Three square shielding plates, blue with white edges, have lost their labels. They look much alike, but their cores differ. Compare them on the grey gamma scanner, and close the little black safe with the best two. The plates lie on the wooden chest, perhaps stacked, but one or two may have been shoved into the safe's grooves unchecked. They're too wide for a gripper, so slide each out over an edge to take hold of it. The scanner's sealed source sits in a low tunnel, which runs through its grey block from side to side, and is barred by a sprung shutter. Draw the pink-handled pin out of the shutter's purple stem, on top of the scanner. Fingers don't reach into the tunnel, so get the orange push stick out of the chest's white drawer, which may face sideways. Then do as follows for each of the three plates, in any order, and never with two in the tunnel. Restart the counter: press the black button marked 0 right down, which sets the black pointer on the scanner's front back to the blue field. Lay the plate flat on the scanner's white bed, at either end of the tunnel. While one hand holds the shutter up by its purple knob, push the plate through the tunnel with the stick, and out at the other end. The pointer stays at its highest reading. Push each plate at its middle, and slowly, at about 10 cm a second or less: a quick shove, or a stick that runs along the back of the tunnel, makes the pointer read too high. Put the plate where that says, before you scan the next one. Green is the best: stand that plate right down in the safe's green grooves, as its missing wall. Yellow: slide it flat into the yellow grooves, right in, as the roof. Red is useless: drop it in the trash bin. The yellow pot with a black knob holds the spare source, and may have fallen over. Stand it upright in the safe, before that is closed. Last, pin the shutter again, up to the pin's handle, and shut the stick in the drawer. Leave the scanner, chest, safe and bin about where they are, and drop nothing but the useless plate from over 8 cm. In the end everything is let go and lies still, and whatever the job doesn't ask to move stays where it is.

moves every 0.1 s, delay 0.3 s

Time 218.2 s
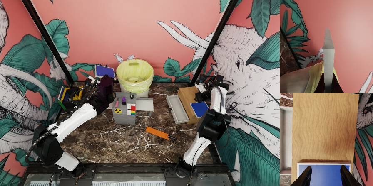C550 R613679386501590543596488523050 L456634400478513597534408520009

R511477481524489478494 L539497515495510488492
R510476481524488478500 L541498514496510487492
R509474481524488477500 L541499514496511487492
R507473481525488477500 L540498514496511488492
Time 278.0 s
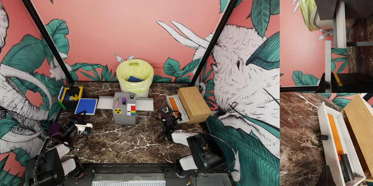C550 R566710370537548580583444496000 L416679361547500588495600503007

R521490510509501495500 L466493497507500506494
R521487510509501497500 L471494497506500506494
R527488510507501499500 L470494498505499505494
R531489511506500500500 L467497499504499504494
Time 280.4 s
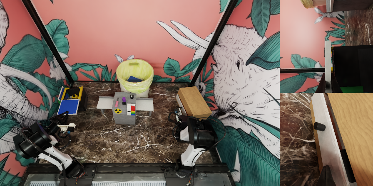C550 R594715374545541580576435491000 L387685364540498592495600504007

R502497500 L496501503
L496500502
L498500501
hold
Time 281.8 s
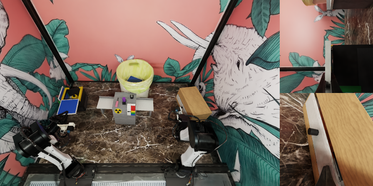C550 R593708373550536579573434484000 L385686365539499592498600502007

R482512484492498502500 L500507499
R483511486493497502500 L500506499
R486511487493497502500 L501504499
R487510488494497502500 L501502499
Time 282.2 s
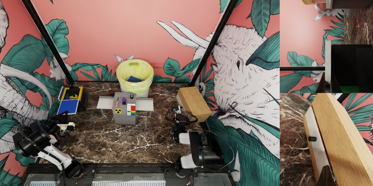C550 R588702371550534580573434482000 L385687366539499592500600501007

R488510489494497502500 L501501499
R487510490494497502500 L501501499
R487510490494497502500 L501502499
R488511491494497502500 L501502499
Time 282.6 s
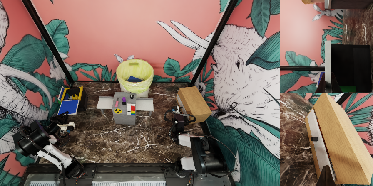C550 R586700369550533580573434482000 L385688366539500592501600500007

R491512493495497502500
R493513494495497502500
R493513494495497502500
R493513494495497502500
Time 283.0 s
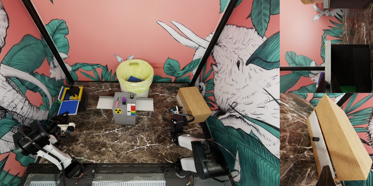C550 R584699368550534580573434482000 L385689366539500592499600500007

R493513495495497502500
R494511495495497502500
R495508497497497502500
R496505498498498501500
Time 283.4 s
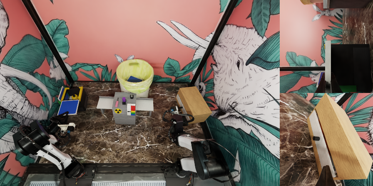C550 R584700368549535580574434484000 L385689366539500592499600501007

R497503500
hold
hold
hold
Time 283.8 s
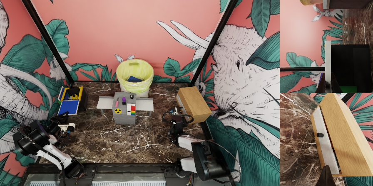C550 R583702367547538579575435487000 L385689366540500592498600501007

hold
L500504500499500498494
L500507501498500497494
L500508501498500497494
L500509501496500495494
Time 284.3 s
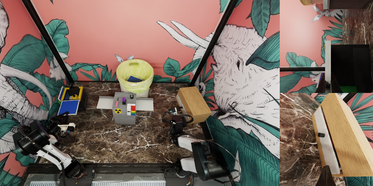C550 R582702367547538579575435487000 L385689366540500592498600501007

L500509501496499495494
L500509501496499494494
L500509503496499494494
L500509504495499494494
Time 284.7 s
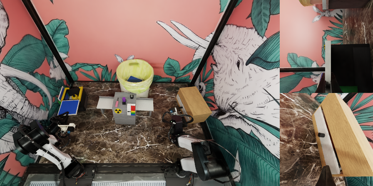C550 R582702367547539579575435487000 L385689366540499592497600503007

R501498501 L500509507495500493494
R500498501 L499509510495499493494
R500498501 L499509509495499493494
R500498501 L500509510495499493494
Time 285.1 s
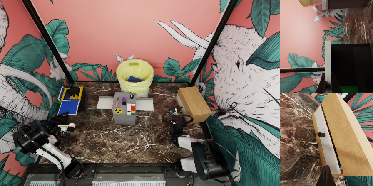C550 R582703367547539579575435488000 L385689366541499591496600503007

R501498501 L500508511495498494494
R501498501 L500508510495498494494
R500498501 L500505509496498496494
R500498501 L500502508497499497494
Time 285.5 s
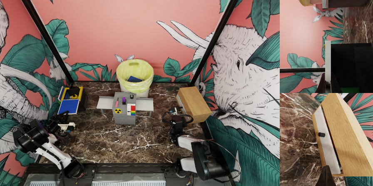C550 R582703367547539579575435488000 L384689368541499591497600503007

R500498501 L501502507497499497494
R500498501 L501502506497498497494
R500498501 L501502505497498497494
L501503504497499497494
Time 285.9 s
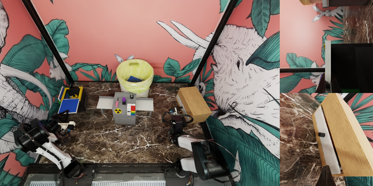C550 R582703367547539579575435488000 L384689369541499591498600502007

L501503503497499497494
L501503503498499497494
L501502503498499498494
L501502502498499498494
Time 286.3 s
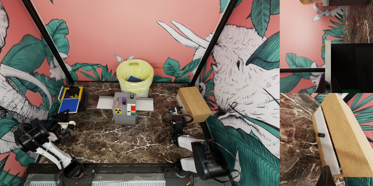C550 R582702367547539579575435487000 L384689370541499591498600502007

L501502501
L500502500
L500502499
L500502499
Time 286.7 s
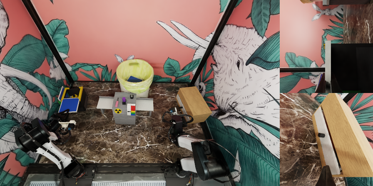C550 R582702367547538579575435487000 L384689371540499592499600501007

L500502499
L500502499
L500502499
L500502499
L500502499
L500502499
L501502499
L501502499
L501502499
L501502499
L501502499
L501502499
L501502499
L500503502499500499494
L499504505498499498494
L498505510
L496506516498499498494
L496506523498499498494
L496506526498499498494
L496506520497499497494
L497506518497499497494
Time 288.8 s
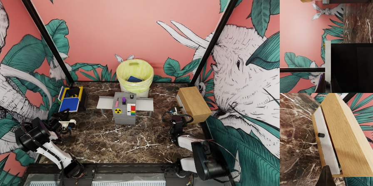C550 R582702367547538579575435487000 L384689374540499592498600502007

L497506516497499498494
L497506517498499498494
L497506515498499498494
L497503516
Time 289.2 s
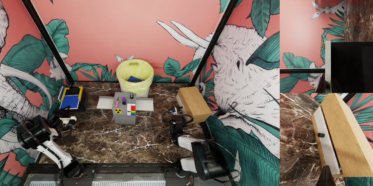C550 R582702367547538579575435487000 L383689378540499592498600501007

L498500518499499499494
L498500515
L498501511
L499501507
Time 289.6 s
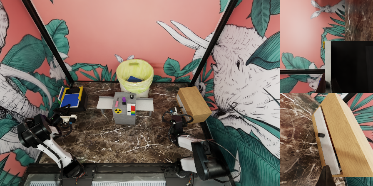C550 R582702367547538579575435487000 L383689382540500592499600501007

L499500506
L499501506
L499501506
L499501505
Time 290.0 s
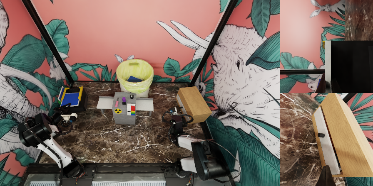C550 R582702367547538579575435487000 L383689384540500592499600501007

L499501503
hold
hold
hold
L499501501500499500540
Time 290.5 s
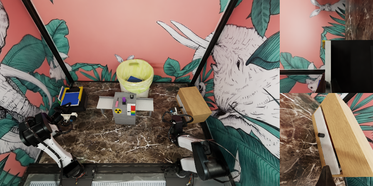C550 R582702367547538579575435487000 L383689384540500592499600501007

L499501501500499500540
L499498500501500501540
L498490499504500503540
L498489498504500503534
L499489499504500503515
L500489499504501503500
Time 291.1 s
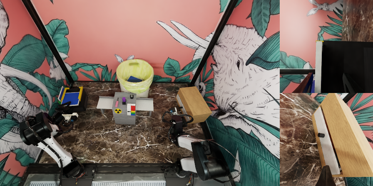C550 R582702367547538579575435487000 L383692385539502592502600497071

L500490499503500502500
L500492499503500502500
L500493499
L501495499501501501500
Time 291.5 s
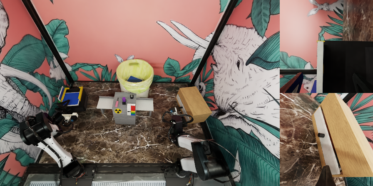C550 R582702367547538579575435487000 L383691385539501592500600498086

L499502497498500499500
L497509495496500498500
L492517488490495496500
L488523482485490496500
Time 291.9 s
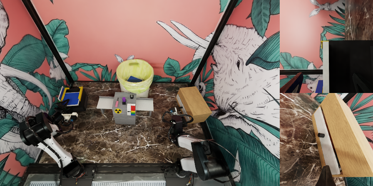C550 R582702367547538579575435487000 L383689385539500592498600501086

L493520482481486498500
L498517486478484500500
L502518488475483500500
L505524488472483499500
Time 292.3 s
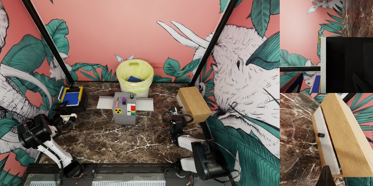C550 R582702367547538579575435487000 L380690380530508595499600492086

L505530487469483498500
L504533485468483498500
L501531484467483498500
L499524485468483499500
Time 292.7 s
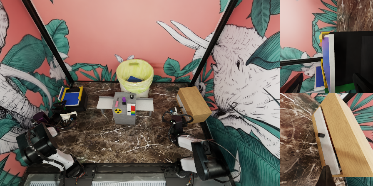C550 R582702367547538579575435487000 L381688378514526595498596474086

L498516488471484500500
L498512489473485501500
L499511491476488500500
L499510494479489500500
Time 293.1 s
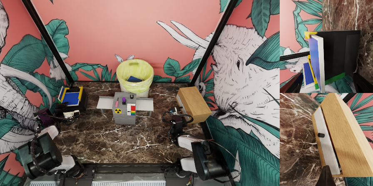C550 R582702367547538579575435487000 L382690376501546589502589454086

L500514497484492499500
L501520499488494498500
L501531498489496497500
L502539498489497496500
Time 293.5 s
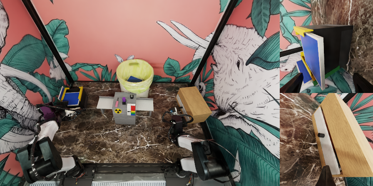C550 R582702367547538579575435487000 L382689376492560579504580440086

L502531498491498496500
L503523498494499497500
L502514502496499498500
L502515505496499497500
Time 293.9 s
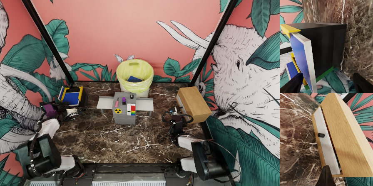C550 R582702367547538579575435487000 L382696376490567574507574434086

L501516511495500497500
L501517516495500497500
L501518518494500497500
L502519518494500497500
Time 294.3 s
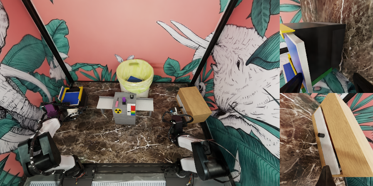C550 R582702367547538579575435487000 L381696377489566574508575435086

L503520517493500496500
L503521517493500496500
L503522517492500496500
L503523516492500496500
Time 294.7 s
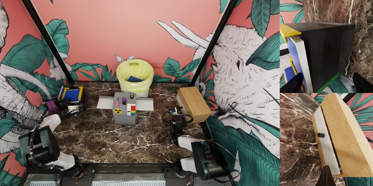C550 R582702367547538579575435487000 L380696385489565575507576435086

L504523510492500496500
L505523503492500496500
L506524497492500496500
L506524496491500496500
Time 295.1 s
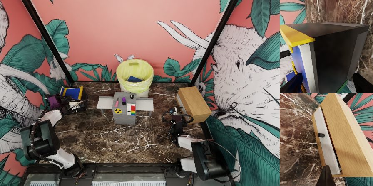C550 R582702367547538579575435487000 L379696392490565575507576435086

L507520496492500496500
L507517495492500497500
L507507494493500497500
L506497494495500498500
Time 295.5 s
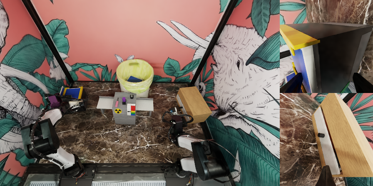C550 R582702367547538579575435487000 L379696392490565575507576435086

L506487494497501499500
L505477495500501499500
L504478497
L503480500
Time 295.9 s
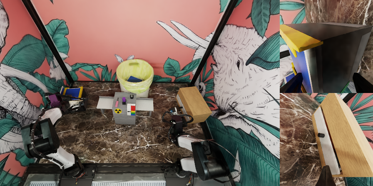C550 R582702367547538579575435487000 L380696392490568573508574433086

L503486501
L503491501
L503490502
L502489502
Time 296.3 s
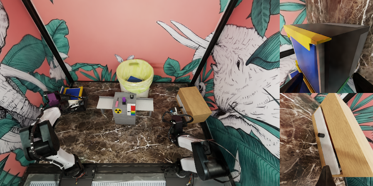C550 R582702367547538579575435487000 L380693390490568572509573432086

L502489502
L502491503
L502495502
L502499501
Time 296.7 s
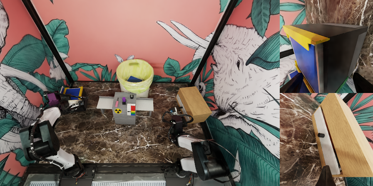C550 R582702367547538579575435487000 L380692390490568573508573433086

hold
hold
hold
hold
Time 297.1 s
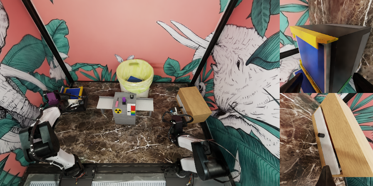C550 R582702367547538579575435487000 L381690391490567574508574434086

L502501494498500500500
L504501488497501499500
L505494476497499498500
L505489467498497497500
L513489461498492492500
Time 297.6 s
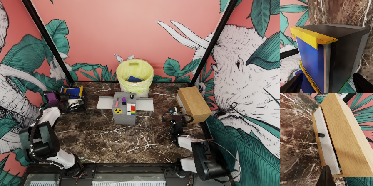C550 R582702367547538579575435487000 L381690390491567573508574433086

L518493460497488488500
L527501464496486483500
L533506468496485481500
L529511475495486484500
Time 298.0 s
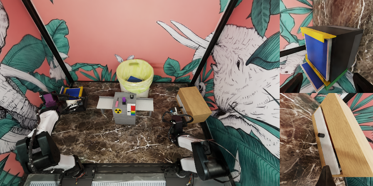C550 R582702367547538579575435487000 L385681381490565576514576437086

L527511476495484484500
L526509476496483483500
L522509478496484485500
L524506478497483485500
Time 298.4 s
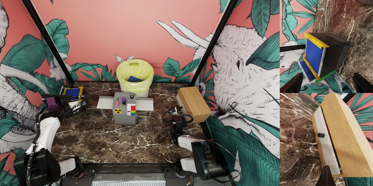C550 R582702367547538579575435487000 L396677374494565575532573439086

L525505479497482484500
L521508481497484486500
L521506481497482485460
L523505483497481485460
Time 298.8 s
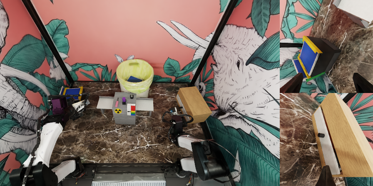C550 R582702367547538579575435487000 L409674368497565576551566445086

L519506486497483487463
L520503487498482486483
L520500489500480485491
L517498492500483488500
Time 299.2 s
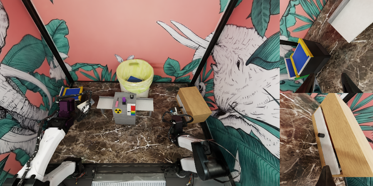C550 R582702367547538579575435487000 L420673364501566575564558449039

L520494494502483487500
L520490497502480486500
L517491499503483488500
L520491501502482487500
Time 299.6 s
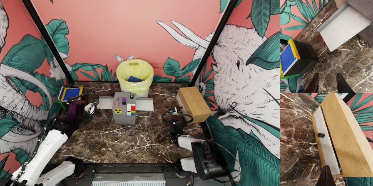C550 R582702367547538579575435487000 L429673360502567575577547456030

L520493502502481486500
L518494503501484489500
L521493503502483487500
L522492505502481486500
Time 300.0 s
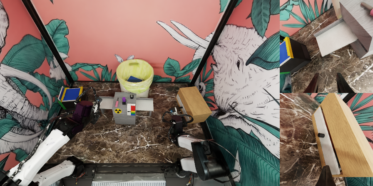C550 R582702367547538579575435487000 L440669358505565576587535465030

L518494505502484489500
L520494505502485489500
L521494505502484489500
L519493505502486492500
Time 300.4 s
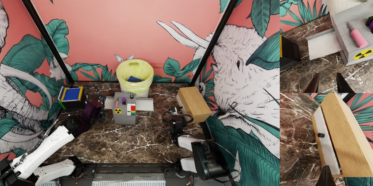C550 R582702367547538579575435487000 L452666357508564577594520473030

L520494506502488492500
L514496506502489494500
L513496507502490495500
L513497506502491496500
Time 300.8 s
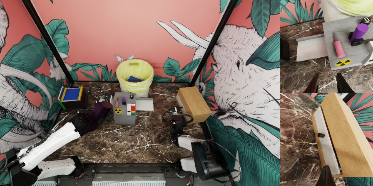C550 R582702367547538579575435487000 L461664357510563577598508481030

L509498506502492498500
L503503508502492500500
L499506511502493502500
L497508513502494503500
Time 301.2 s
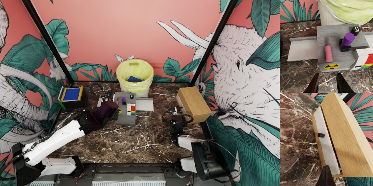C550 R582702367547538579575435487000 L467662358511561578599499486030

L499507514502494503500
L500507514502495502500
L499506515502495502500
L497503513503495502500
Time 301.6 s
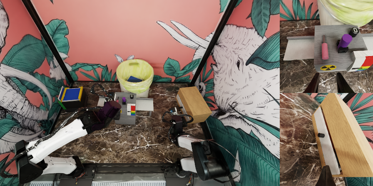C550 R582702367547538579575435487000 L468663358510562578599498489030

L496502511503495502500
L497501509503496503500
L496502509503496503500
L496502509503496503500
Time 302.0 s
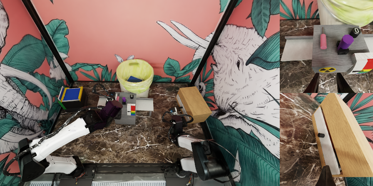C550 R582702367547538579575435487000 L469664360510562578599497490030

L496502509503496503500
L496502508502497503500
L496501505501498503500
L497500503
